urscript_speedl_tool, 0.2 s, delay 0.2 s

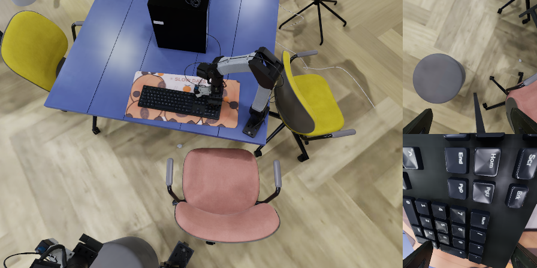R 76 1047 563, 1 97 -24, 13 24 96, 88. L -380 778 -111, -40 89 24, 53 1 85, 92. Camera 1074, 0 94 34, 100 0 0

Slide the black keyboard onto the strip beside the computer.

speedl(in_tool([0.010, -0.129, 0.031, -0.03, 0.09, 0.32]), a=5) # right
rq_move(9) # right
speedl(in_tool([0.000, 0.000, 0.000, 0.00, 0.00, 0.00]), a=5) # left
rq_move(0) # left
